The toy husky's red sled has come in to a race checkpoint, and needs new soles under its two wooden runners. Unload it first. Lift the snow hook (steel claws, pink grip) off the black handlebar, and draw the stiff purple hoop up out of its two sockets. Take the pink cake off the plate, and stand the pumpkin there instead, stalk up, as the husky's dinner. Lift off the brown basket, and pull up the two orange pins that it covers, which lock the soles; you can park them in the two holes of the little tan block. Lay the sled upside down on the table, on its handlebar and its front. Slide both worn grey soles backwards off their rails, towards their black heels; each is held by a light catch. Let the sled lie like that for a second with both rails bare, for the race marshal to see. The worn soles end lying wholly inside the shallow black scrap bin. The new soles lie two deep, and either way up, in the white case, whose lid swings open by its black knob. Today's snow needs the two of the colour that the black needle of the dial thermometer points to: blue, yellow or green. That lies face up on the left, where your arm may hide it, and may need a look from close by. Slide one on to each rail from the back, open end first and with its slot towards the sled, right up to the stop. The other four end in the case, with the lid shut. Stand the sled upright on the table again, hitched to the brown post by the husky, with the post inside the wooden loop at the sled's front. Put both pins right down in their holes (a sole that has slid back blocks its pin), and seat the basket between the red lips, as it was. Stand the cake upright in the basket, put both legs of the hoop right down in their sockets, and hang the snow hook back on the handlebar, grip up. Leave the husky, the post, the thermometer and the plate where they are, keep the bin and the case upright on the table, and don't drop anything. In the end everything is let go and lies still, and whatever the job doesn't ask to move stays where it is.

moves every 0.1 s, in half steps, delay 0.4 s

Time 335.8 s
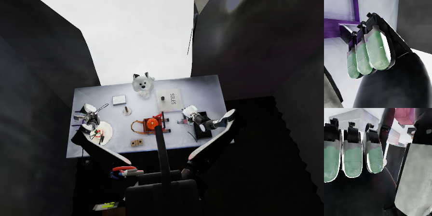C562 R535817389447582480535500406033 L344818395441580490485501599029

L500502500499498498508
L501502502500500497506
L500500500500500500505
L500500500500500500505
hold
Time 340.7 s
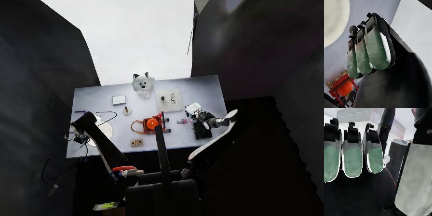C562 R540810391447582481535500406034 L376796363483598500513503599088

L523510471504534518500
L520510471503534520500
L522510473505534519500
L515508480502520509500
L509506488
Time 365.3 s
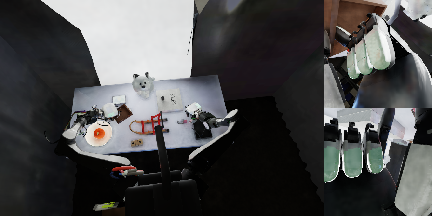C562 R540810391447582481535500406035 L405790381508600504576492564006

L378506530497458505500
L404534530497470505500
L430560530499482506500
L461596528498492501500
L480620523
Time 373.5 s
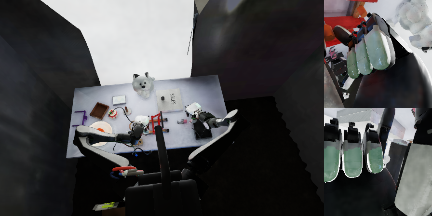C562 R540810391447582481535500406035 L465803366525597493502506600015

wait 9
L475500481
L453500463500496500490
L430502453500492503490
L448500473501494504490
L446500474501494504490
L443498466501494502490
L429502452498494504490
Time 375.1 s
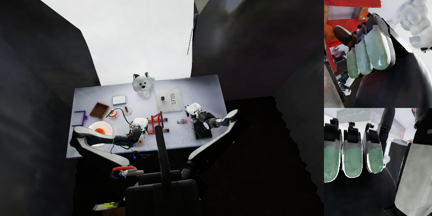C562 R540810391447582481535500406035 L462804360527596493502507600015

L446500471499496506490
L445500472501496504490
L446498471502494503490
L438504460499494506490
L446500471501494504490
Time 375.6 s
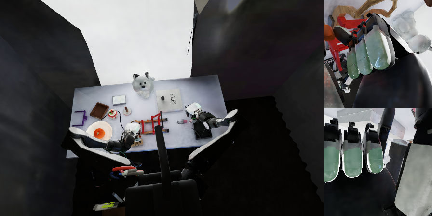C562 R540810391447582481535500406035 L450804351527596493498508600015

L466500486501498504490
L483498498
L495510504
L498520504
L501520502
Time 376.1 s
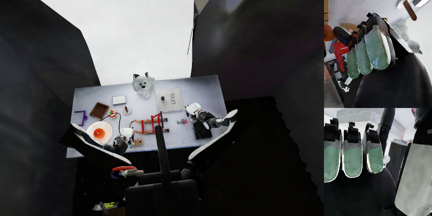C562 R540810391447582481535500406035 L440805344527596494494508600015

L503520500
L498518501
L498518501
L501518502
L501518502
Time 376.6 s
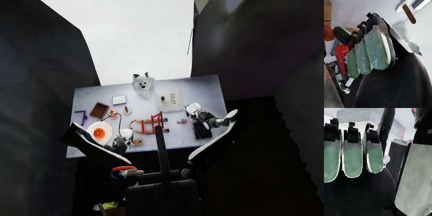C562 R540810391447582481535500406035 L439807344527596494494508600015

L501518502
L500512503
L500506503
hold
L500500503501500502524
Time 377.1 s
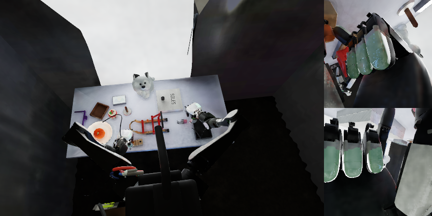C562 R540810391447582481535500406035 L439810344527596494494507600015

L500500503501500502524
L501500502500500500517
L500500503500500500511
L500500503500500500507
L500500503502500499505
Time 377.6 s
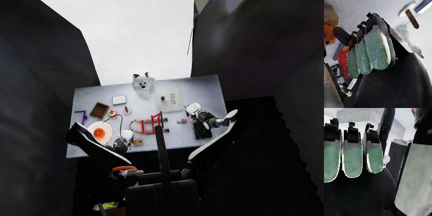C562 R540810391447582481535500406035 L439812343526596494494507600018

L500500503503500500505
hold
hold
hold
hold
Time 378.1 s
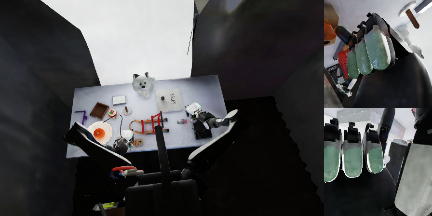C562 R540810391447582481535500406035 L439812344527596494495507600028

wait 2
L494472502
L491446505
L500434526501498504500
L509438544502498509500
L540448573502498509500
L561456590500498510500
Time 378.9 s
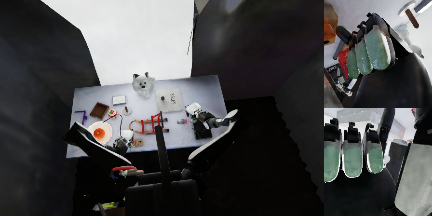C562 R540810391447582481535500406035 L439811343526596494495508600028

L587470604500498503500
L595482611502498503500
L591500609502498506500
L590512607500500510500
L586528603499500511500
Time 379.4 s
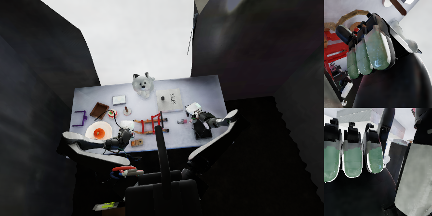C562 R540810391447582481535500406035 L441799357512599493490508599028

L585540601499500511500
L560530560
L536514523
L514502502
hold
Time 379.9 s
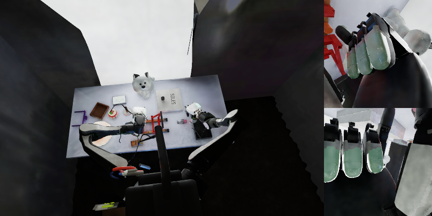C562 R540810391447582481535500406035 L456801382502600493487507599028

hold
hold
hold
hold
hold
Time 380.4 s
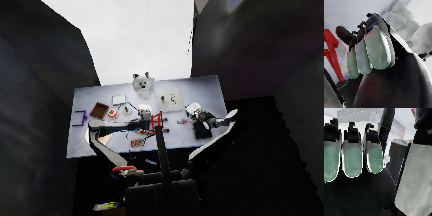C562 R540810391447582481535500406035 L463804387500600493488507599028

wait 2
L500518500
L499536498
L499550496
L502552493
L503532495500502500470
L503514495500502500470
L503504498500500500482
L503502500500500500492
L504502499500502500492
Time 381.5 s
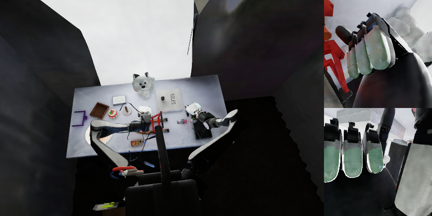C562 R540810391447582481535500406035 L462811387500600493486507599028

L504502499500502500492
hold
hold
L501498502
L501494502
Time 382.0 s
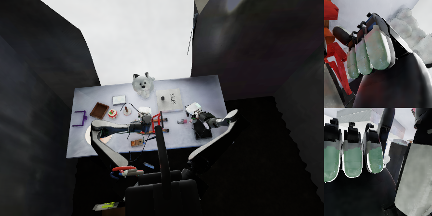C562 R540810391447582481535500406035 L462812387500600493487507599014

L502492499
L502488496
L503488498
L505486503
L503482500
L500480497
L499468498
L500458500
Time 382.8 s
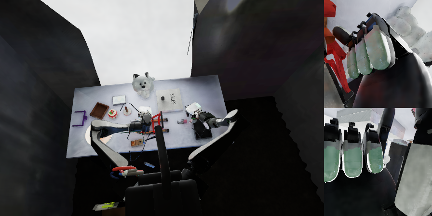C562 R540810391447582481535500406035 L462811387499600493487507599014

L501468502
L501484502
hold
hold
hold
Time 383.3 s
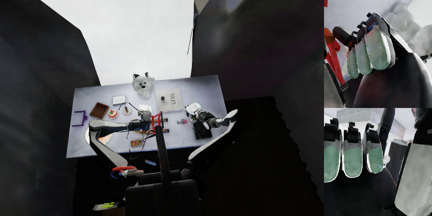C562 R540810391447582481535500406035 L462805387500600493487507599013

hold
L490470472500506500492
L483438447500514500492
L478434436502518499492
L473446437503518498492
L473462440502516499492
L474480434500518500492
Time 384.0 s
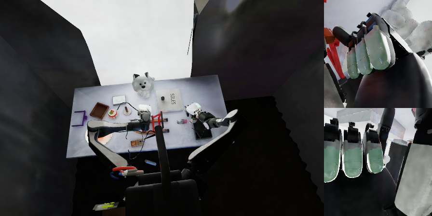C562 R540810391447582481535500406035 L462801384499600492491508599013

L473492430502520499492
L473500430500520500492
L471516431498518501492
L472530435500518500492
L472538435497516502492
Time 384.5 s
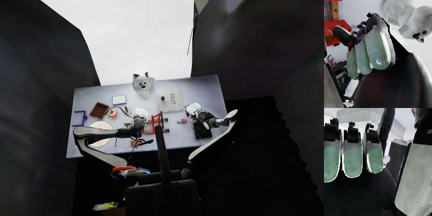C562 R540810391447582481535500406035 L458791370499600495507505600013

L473546440497514505492
L479548451498512504492
L481550456497512502492
L486538466497508502492
L489522483
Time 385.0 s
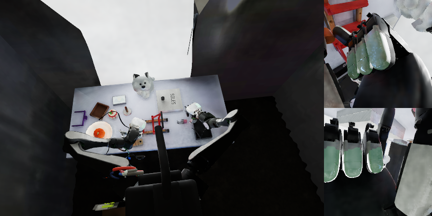C562 R540810391447582481535500406035 L453796355499600496522504598013

L496508495
L500514500
L501524502
L500522500
L502520499
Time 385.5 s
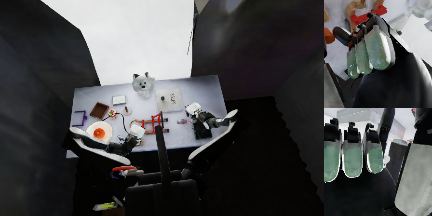C562 R540810391447582481535500406035 L450804347498600494528506596013

L502518499
L502520499
L502520499
L502520499
L500518500
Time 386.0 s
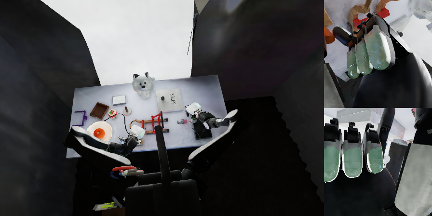C562 R540810391447582481535500406035 L450807347498600495529506596013

L500514500
L500508500
hold
L500502500500500500526
L502502499500500500526
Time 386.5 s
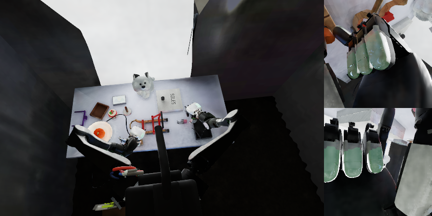C562 R540810391447582481535500406035 L450811347498600495529506596013

L500502500500500500519
L502502499500500500511
L500502500500500500507
L500502500500500500506
L500502500500502500505
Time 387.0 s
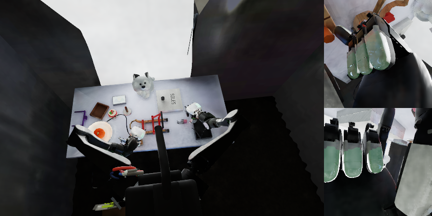C562 R540810391447582481535500406035 L450812347498600495528506596023

hold
hold
hold
hold
hold
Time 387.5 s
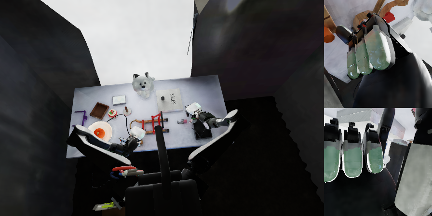C562 R540810391447582481535500406035 L450812347498600495529505596028

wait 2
R484482464516488488500 L501470502
R466464428533476477500 L500442503
R438456402539470479500 L488428527508502497506
R431460396541466475500 L475434545515504493506
R423468406541466475500 L454444564519506495510
R417474410540466476500 L440450578522508498509
R407486418540466476500 L424454598520512502513
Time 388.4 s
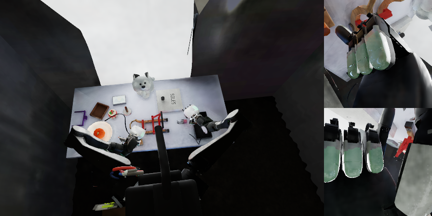C562 R538807386458590487544508410035 L450808347497600494529507595028

R402496422538464477500 L416458610517514505512
R393508429535464480500 L411464616513510507515
R391516436534464478500 L411470619509508508512
R385526445534462478500 L416480620502500509515
R380528455535462477500 L414486624500494513513
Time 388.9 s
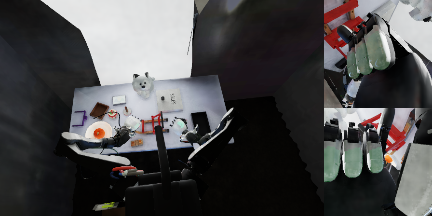C562 R521798368489596524577524440035 L444795363507600506540491591036

R378536469537462476500 L428498618494486512516
R373542475537462476500 L433506619493480513513
R376548491537464476500 L441518616490470513515
R379552501534466476500 L448524615488464514512
R424536501520480487500 L451534612492456519510
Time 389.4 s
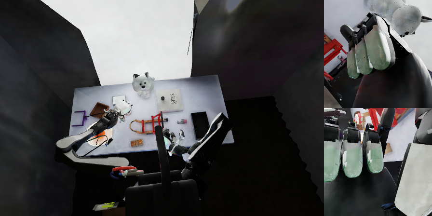C562 R501799359501583556595517473035 L428789386504600508544491589049

R466518496503492498500 L448540618500452528507
R492504496 L448552625506446533506
L455558617509448534505
L494544566504472518500
L518526526499492506500
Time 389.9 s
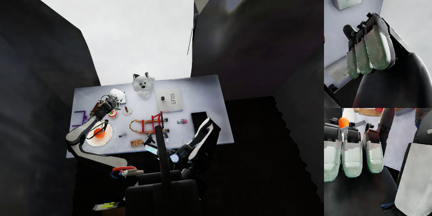C562 R476808359498562578600500503035 L409794413490599498516504599062

L521508507
L508502501
hold
hold
hold
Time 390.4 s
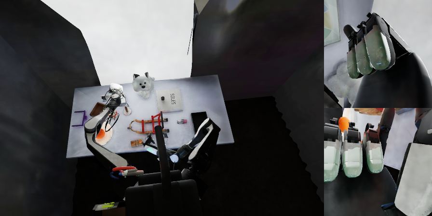C562 R475808358497562578600500503035 L402803430474597497488500599064

R500508510
R499516521
R500522528
R499522531
R499512518503500500463
R499502508503500500463
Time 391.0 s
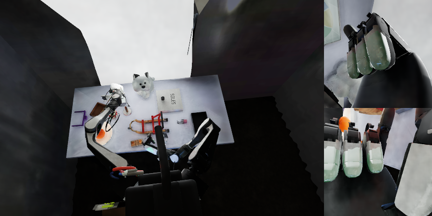C562 R475809358497563578600501503035 L403803430474597497488500599064

R498498501502500499477
R498500501502500499491
R498498501500500500491
R497498500500500500491
hold
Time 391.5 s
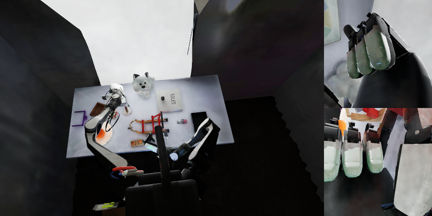C562 R475813363497563578600501503014 L402803430474597497487500599064

hold
R497460502473502501491
R495420504444502501491
R495402507434512504491
R502404509438522503491
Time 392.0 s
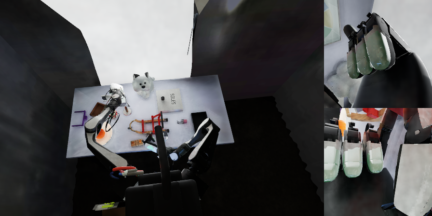C562 R475813363498563578600500503014 L402803430474597497487500599064

R501416514442530505491
R497420515442532507491
R495434517442530510491
R494444515442530513491
R495456517441532516491
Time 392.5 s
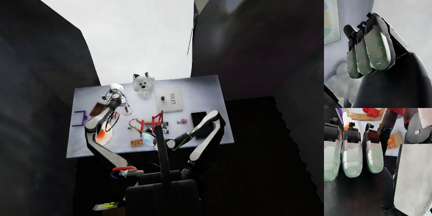C562 R474799362504592539600499491014 L402803430474597497487500599064

R495462522442532517491
R497470522441532519491
R495474522441530521491
R495480519439528523491
R495484519437528527491
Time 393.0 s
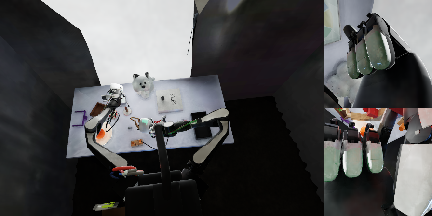C562 R472787362500599487595496468014 L402803430474597497487500599064

R495484519435526528491
R494486518434526529491
R494488515425524531491
R490486513416524536491
R488494517407524540491
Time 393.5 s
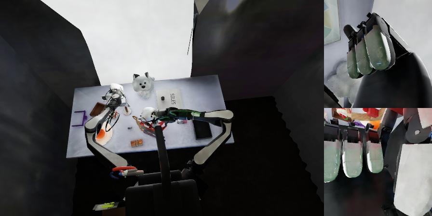C562 R471784364479580443588490454014 L402803430474597497487500599064

R485498520395524545491
R481510520392522547491
R477518526392522550491
R478528533402520547491
R480538536414516543491
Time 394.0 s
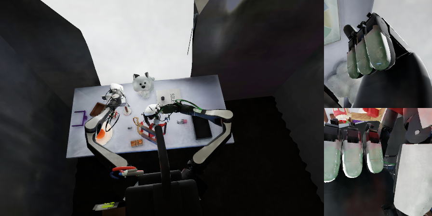C562 R472784364466551421586483452014 L402803430474597497487500599064

R488550543449506525491
R496558537487494506491
R502558529515480493491
R508556527524474489491
R509564531530474486491
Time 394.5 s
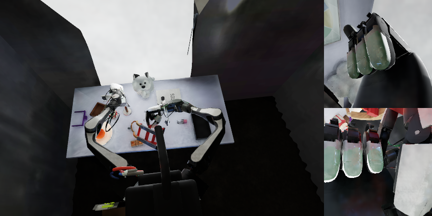C562 R471788367454499411586475456014 L402803430474597497487500599064

R512574534534474486491
R506560518524484489491
R503540500511492491491
R502528493505496493491
R502522493503496495491
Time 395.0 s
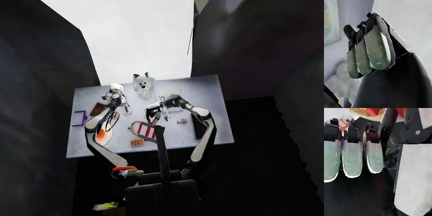C562 R471796377466499406592477467014 L402803430474597497487500599064

R503518495
R503514495
R505512496
R505512496
R505512496
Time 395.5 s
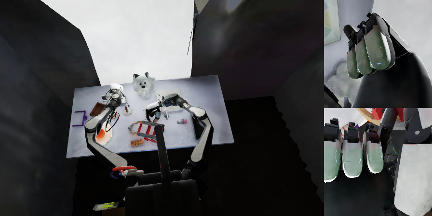C562 R471801378470508405592476469014 L402803430474597497487500599064

R505512496
R505512496
R505512496
R505512496
R505512496
R505510496
R505508496
R503506498
R504506499
R504506499
R503506500
R503504500
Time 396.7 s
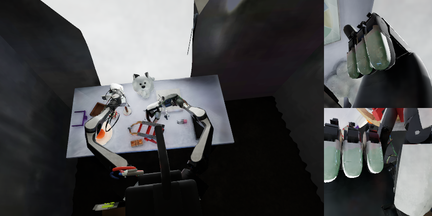C562 R472802378471508405592476470013 L402803430474597497487500599064

R502504499
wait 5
R502502499500500500527 L526484469498512481496
R502500499500500500527 L552466436496524462500
R506492521500500500521 L561456416495530455500
R508476545497502502513 L555458411498528458500
R507448551500506503509 L553468409499524460492
R503424543502508503506 L556474407497524461492
R506404523506512501506 L561486403496522462489
R507400509507516499505 L562490405496520465493
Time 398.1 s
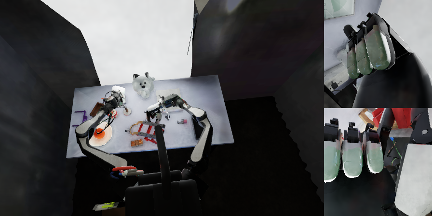C562 R474805378474510404592473472026 L414798419497600495503505600064

R516400500510522497506 L565500405495516468493
R521400501513524494505 L568508405494512469500
R529386495518534491507 L574518403488506466500
R531372488524542489506 L573526402485504468500
R539376482532550485508 L544518440491504482500
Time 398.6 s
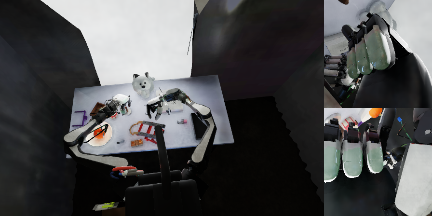C562 R474791383467514407589471464030 L429794398527596490523504597052

R544390478539552482507 L517508474496502495500
R546424474543556477508
R547446466545562472507
R549484462548570470509
R547514460552576469508
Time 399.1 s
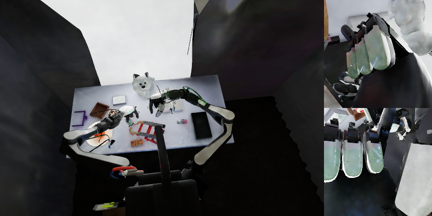C562 R478767380444531423569466436033 L444798380546586481528506596049

R546556464553574471507
R541586462552570472505
R533608461545556477500
R522618457535542480500
R506580459516516485500
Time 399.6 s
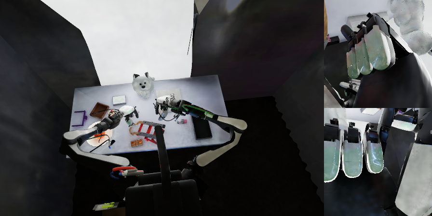C562 R486765373430557458532472409039 L443798380546587481528506596049

R495538468501500492500
R491502492
hold
hold
hold
